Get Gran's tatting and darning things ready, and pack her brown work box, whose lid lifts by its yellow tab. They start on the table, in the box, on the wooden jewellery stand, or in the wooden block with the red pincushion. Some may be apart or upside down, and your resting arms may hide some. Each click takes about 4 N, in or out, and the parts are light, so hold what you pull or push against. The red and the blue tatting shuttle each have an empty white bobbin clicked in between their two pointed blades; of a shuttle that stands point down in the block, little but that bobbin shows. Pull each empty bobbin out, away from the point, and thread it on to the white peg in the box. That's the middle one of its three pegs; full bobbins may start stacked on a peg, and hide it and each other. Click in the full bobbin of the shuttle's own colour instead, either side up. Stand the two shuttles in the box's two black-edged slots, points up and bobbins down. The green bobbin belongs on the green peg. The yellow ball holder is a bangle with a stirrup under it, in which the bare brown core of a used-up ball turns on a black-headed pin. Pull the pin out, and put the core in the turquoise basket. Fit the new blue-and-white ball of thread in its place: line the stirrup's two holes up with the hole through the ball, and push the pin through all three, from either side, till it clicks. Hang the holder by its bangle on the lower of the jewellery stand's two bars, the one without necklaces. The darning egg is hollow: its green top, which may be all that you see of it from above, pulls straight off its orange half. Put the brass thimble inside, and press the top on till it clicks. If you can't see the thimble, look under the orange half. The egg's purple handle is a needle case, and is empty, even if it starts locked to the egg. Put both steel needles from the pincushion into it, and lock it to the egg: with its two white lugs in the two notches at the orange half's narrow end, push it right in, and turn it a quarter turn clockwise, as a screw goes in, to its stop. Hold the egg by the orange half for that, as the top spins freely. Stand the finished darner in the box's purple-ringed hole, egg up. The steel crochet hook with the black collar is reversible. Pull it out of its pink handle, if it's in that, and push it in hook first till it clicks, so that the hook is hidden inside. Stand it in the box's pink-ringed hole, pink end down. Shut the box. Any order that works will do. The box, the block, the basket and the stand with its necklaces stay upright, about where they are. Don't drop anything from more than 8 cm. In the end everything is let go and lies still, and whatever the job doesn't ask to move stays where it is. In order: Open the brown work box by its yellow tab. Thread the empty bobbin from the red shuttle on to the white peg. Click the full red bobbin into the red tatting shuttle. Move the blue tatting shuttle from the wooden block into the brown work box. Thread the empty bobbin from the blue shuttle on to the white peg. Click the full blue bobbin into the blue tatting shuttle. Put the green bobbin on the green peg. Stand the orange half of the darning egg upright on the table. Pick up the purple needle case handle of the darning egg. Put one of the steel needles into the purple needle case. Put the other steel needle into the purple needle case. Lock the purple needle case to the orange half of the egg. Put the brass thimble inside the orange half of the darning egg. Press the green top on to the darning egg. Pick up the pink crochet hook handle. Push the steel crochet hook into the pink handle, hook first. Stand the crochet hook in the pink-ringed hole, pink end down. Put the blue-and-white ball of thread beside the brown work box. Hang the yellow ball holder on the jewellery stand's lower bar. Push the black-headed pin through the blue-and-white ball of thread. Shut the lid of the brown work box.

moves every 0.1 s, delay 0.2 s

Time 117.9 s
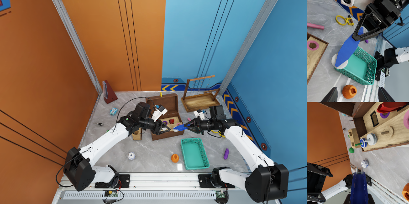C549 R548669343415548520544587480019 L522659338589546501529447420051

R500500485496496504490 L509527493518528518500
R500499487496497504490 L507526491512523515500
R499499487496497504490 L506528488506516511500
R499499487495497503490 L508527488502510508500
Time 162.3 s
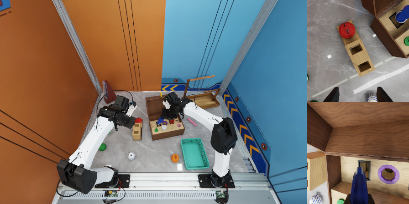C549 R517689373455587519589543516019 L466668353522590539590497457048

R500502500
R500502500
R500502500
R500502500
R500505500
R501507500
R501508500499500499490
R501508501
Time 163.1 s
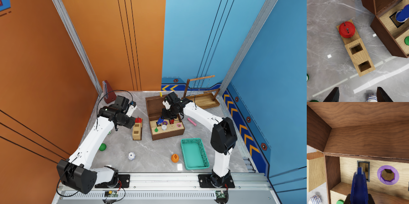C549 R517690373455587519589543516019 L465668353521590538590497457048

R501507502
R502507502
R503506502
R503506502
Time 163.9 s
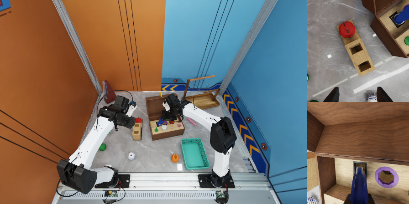C549 R518694372456588518589542516019 L465668353521590538590497457048

R506501501500500498490
R505501500500499497490
R504501500500500493490
R501501499501500490490
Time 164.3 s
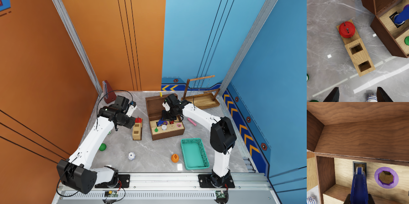C549 R518694372456588518589542516019 L465668353521590538590497457048

R501501500501501486490
R500501499502501484490
R502501500502501487490
R502501499502502487490
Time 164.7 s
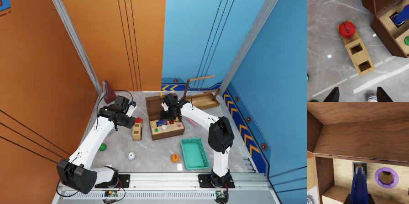C549 R516694372462590519592535518019 L465668353521590538590497457048

R501502499501502487490
R501502499501503488490
R501502499501503488490
R500503498501503488490
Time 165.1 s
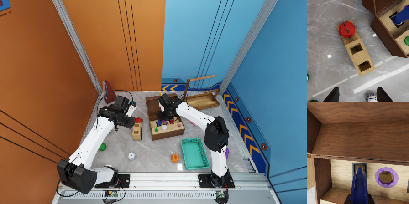C549 R515693372472594522595524520019 L465668353521590538590497457048

R501502498500503488490
R500503497500503489490
R500504496500503490490
R501502497500503492490
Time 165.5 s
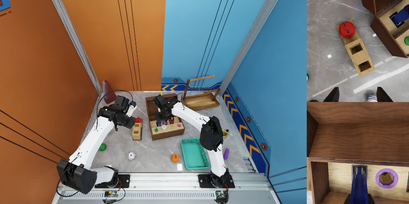C549 R513694372482595524597514520019 L465668353521590538590497457048

R501502497501502493490
R501502498501502494490
R501502498501502495490
R501503499500502496490
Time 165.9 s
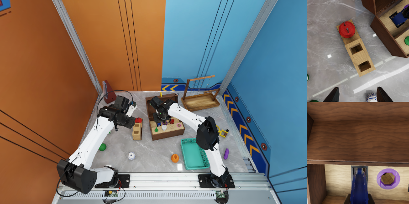C549 R512696372489596525598506520019 L465668353521590538590497457048

R501504499500503497490
R501504499500503498490
R500505499
R500506499
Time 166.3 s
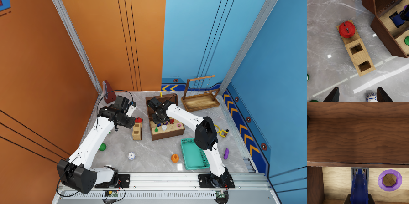C549 R511698372492596525598503520019 L465668353521590538590497457048

R500508499
R500508499
R500506499
R500505498
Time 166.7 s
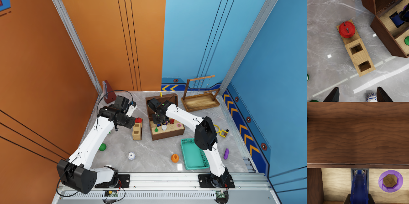C549 R511699372492596526598503519019 L465668353521590538590497457048

R500504498
R500504498
R500503498
R500503498
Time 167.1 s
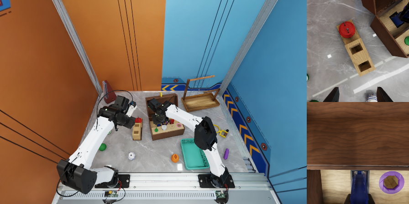C549 R511700372493596526598502519019 L465668353521590538590497457048

R500503498
R500503498
R500503498
R501503498
R501503498
R501502499
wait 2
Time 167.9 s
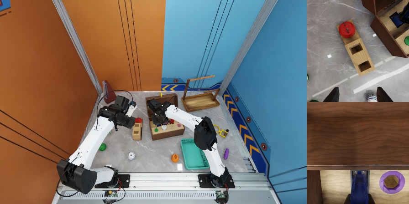C549 R511700371493596526598502518019 L465668353521590538590497457048

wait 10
R500501499499500499514 L489509502498488499500
R500501499499500499512 L477518504495477498500
R500501499499500499510 L463527508493464498500
R500497499 L457530512493456498500
R500491500 L453534516494449498505
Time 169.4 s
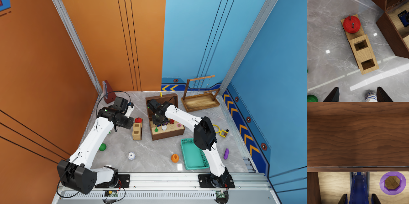C549 R511702371494597525598501517031 L461672353517591537595495469048

R499488500 L450539518494445498505
R499475501 L447541518495442498500
R499461501 L445541518496441499500
R502452502 L446539518498441501500
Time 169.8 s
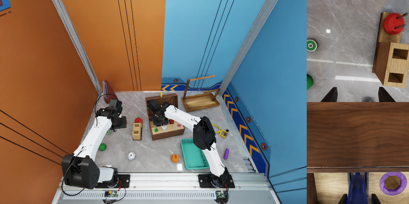C549 R512702371495597524598500517030 L445682355500595532598493520052

R509453500501501501500 L446539517499442502500
R526462495500502499500 L450537515500446503500
R541468493500503498500 L452534513501450504500
R557462492502505499500 L461529510502458505500
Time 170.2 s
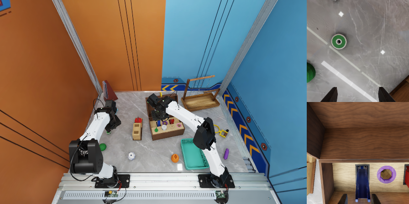C549 R510689372492596527598503517030 L429695359484596522570495571052

R567448494506506502500 L467525509502464505500
R573442495510506503500 L478523508502476505500
R576445495511506503500 L485525506501485504500
R575459495511505502500 L491520505500492503500
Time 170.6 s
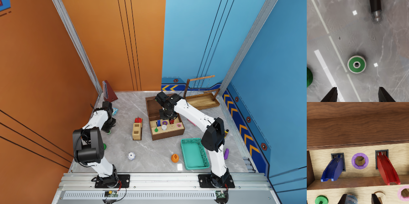C549 R526683370496597526599501510030 L417704361474596513535497593052

R573470497511505500500 L494517501499496503500
R565479498511504500500 L495512500498497503500
R556482500511502499500 L496509498498498503500
R547485502511501499500 L497507498497499502500
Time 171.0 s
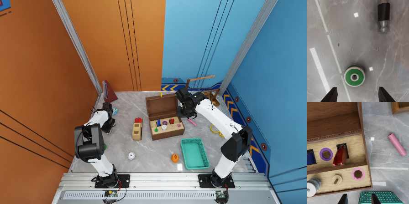C549 R551673367498595532600502501030 L415709363472595513527494596052

R542486503511501499500 L497508496496500502500
R527487503510500500500 L497507496496500502500
R513486504508498500500 L497507496496500502500
R503486505507497501500 L497507496496500502500
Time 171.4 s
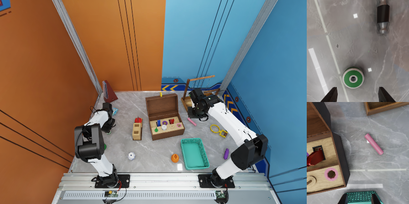C549 R567672366501593536600501495030 L415709363471595514526493596052

R500487504507497501500 L497507496496500502500
R501487503506498501500 L497507496496500502500
R501488503506498501500 L498507496496500502500
R501488502506499501500 L499505497
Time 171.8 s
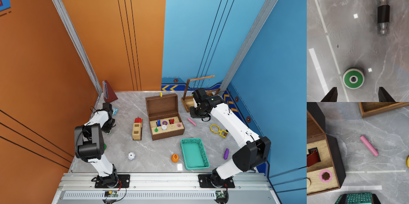C549 R569672367501593537600501495030 L415709363471595514526494596052

R501488502506499501500 L499502498
R501488502505499501500
R502488501505499501500
R502488501505499501500
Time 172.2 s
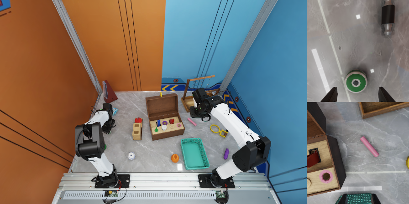C549 R569672367501593538600501496030 L414710363470595512526496597052

R502488501505499501500
R501488501505499501500
R501488501505499501500
R501489501505499501500
R501489501505499501500
R501490501505499501500
R502490501505499501500
R502491501504499500500
R501491501504499500500
R501492501504499500500
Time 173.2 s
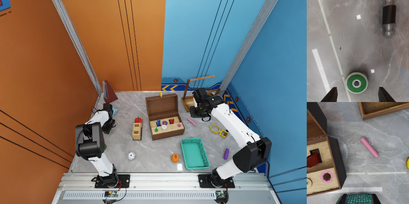C549 R569671367501592539600501496030 L414711363469595511526497597052

R502492501504499500500
R502492501504499500500
R502492501504499500500
R502492501504499500500
R502492501504499500500 L500506501
R501493501503500500500 L499513500
R501494500 L498519499
R502495501 L497523498
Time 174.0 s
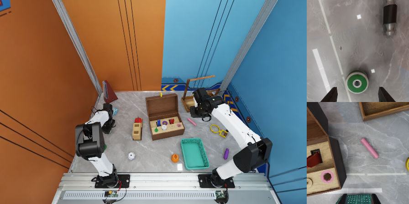C549 R569670367500592540600501497030 L414711363470595511526497597052

R502495501 L498517499
R501495500 L498510501
R502495501 L498504502
R502495501 L498503500
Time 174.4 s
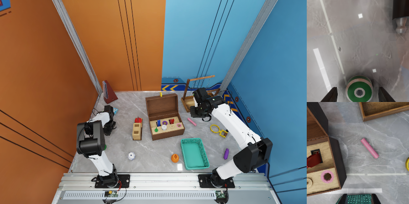C549 R569670367500592540600501497030 L414716362470595509526499597052

R502495501 L498503499
R502495501 L498503498
R502495501 L498503497
R501495500 L498503498
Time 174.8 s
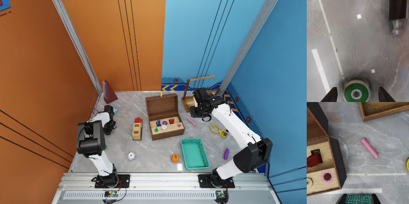C549 R569670367500592540600501497030 L414716363470595510526498597052

R501495500 L499503498
R501496501 L499503498
R501497501 L499503498
R501498501 L499503498
R501498501 L499503498
R501498501 L499503497
R501498501 L499502498
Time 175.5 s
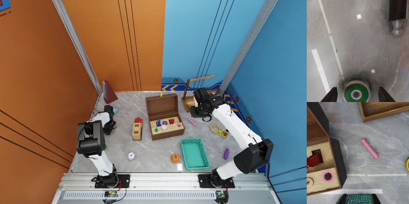C549 R569669367500591541600502497030 L414717363469595511526497597052

R501498501
R501498501
R501498501
hold
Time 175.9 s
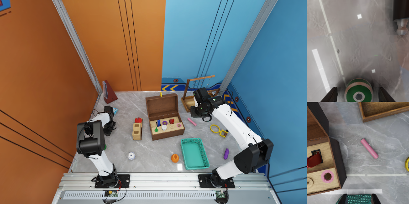C549 R569669367500591541600501497030 L414717362469595510526498597052

hold
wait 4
L500499500501500499460
L500499500501500499460
L500499500501500499466
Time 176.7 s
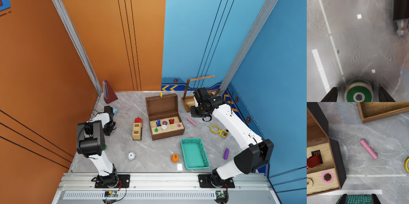C549 R569669367500591542600501496030 L414717362469595510526498597043

L501499500501500499469
L502499500501500499469
L502499500501500499469
L502499500
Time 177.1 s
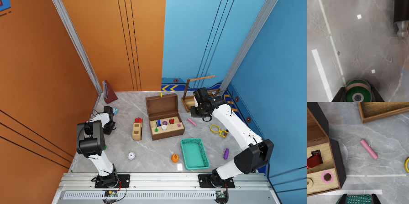C549 R569669367500591542600501497030 L413717362469595511526497597033

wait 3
L502497500
L501494500
L501485500
L501476500
L511469501499507499490
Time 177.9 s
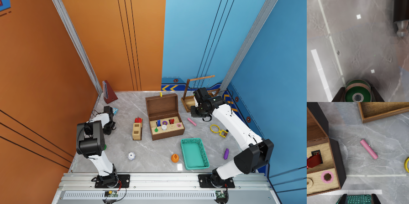C549 R569669367500591542600501497030 L413717362470595511526497597033

L520464504499515499490
L537463502498528498490
L550463499496539497490
L561461497494549496490
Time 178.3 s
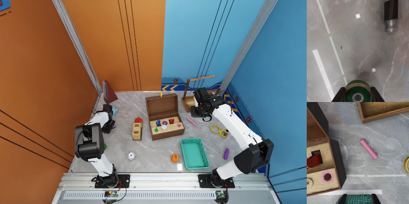C549 R569669367500591542600501497030 L416710362471595513532497595033

L566460496494555496490
L569460495494559496490
L571461493495561497490
L571464492496562497490
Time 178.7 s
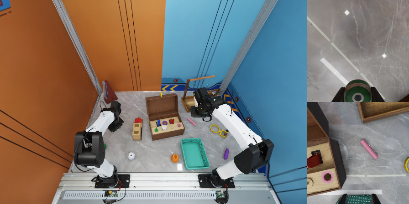C549 R569669367500591542600501497030 L435700361482596520572499569033

L571466492497563498490
L571469492498563498490
L571470493500563498490
L571474493501564498490
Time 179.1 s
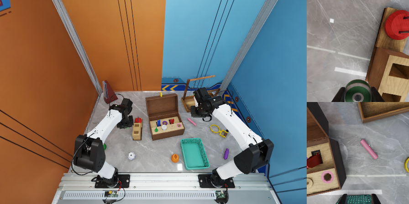C549 R569669367500591542600501497030 L457690360499597523599498514033

L571480493501564498490
L571486493501563498490
L570488493502561497490
L565488494503557496490
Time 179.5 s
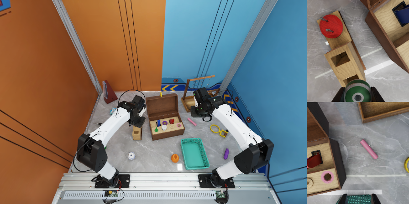C549 R569669367500591542600501497030 L479682358514597521588497452033

L560488494504552496490
L549493495504543496490
L540498495503535496490
L526509496501523497490
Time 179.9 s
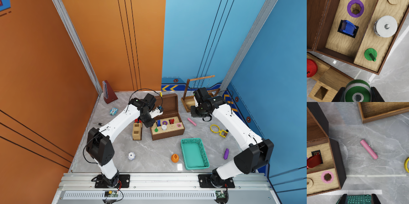C549 R569669367500591542600501497030 L498679357526596513550498413033

L518516499501514497490
L514513501501508497490
L512509501500505497490
L513501502501504496490
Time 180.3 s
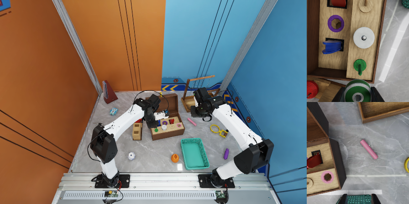C549 R569669367500591542600501497030 L503682355528596508530499405033

L512500502500503496490
L511501501500503496490
L511501500499502497490
L510501500499502497490
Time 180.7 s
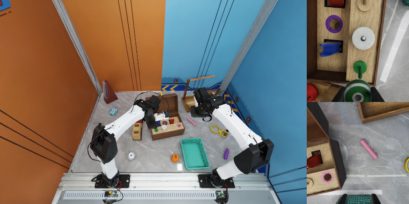C549 R569669367500591542600501497030 L504683355529595508528500404033

L510501500499502497490
L510501500499502497490
L510501500499502497490
L510501500499502497490
L510501500499502497490
L509501501
L507500501
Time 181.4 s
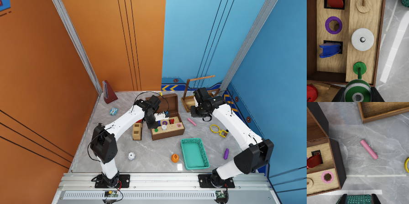C549 R569669367500591542600501497030 L504683355530595508528499404033

L505499501
L503497502
L503497502
L502497502
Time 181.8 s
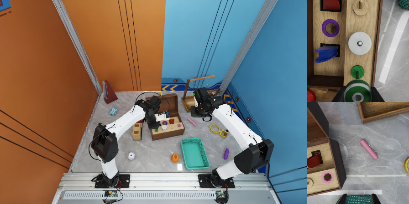C549 R569669367500591542600501497030 L506684355531595506526498404033

L502497502
L502497502
L502497502
L502497502
L502497502
L502497502
L502497502
L501498501
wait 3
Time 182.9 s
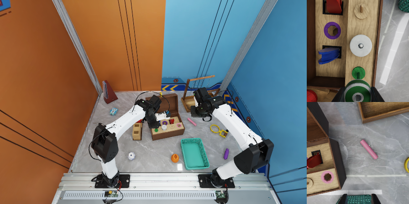C549 R569669367500591542600501497030 L506683356532595507526498404033

L499505500
L498510500
L498510500
L497510498
L497507498
L497506498
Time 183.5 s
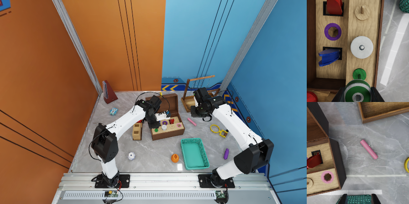C549 R569669367500591542600501497030 L507684356532594508526499403033

L496506497
L496506497
L496506497
L496506497
L496506497
L497506496
L497506496
L498504498
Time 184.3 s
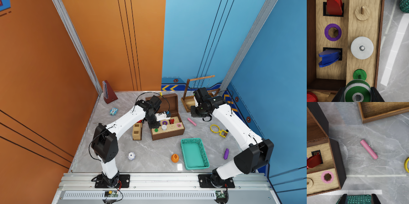C549 R569669367500591542600501497030 L507684356532594508526499403033

L498502499
hold
hold
hold
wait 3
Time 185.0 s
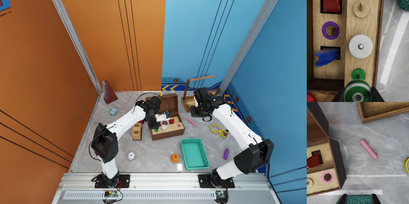C549 R569669367500591542600501497030 L506685355532595507526498403033

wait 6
L500498500
L500498501
L500498501
L501498500
L501499500
L501500500
L502501501501500499490
L502503502
L502505501
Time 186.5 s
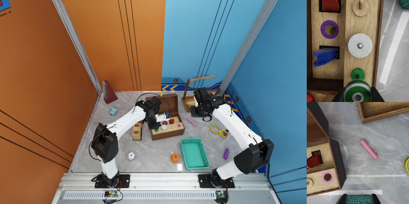C549 R569669367500591542600501497030 L506686355531595507526498403033

L502506502
L501505501
L501505502
L501506501
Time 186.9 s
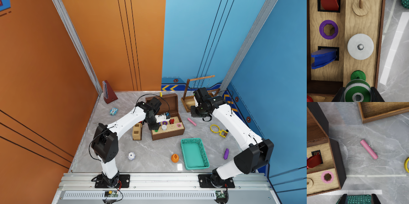C549 R569669367500591542600501497030 L506688355532595507526498403033

L501505501
L501506501
L501506501
L501506501
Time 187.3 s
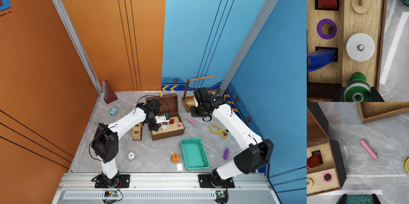C549 R569669367500591542600501497030 L506690355532595507526498403033

L501506501
L501506502
L501506502
L501507501
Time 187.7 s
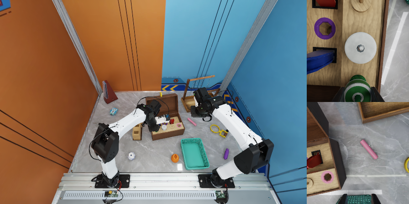C549 R569669367500591542600501497030 L506692355532595507526498403033

L500508500
L499508499500499501490
L499505500
L499502500
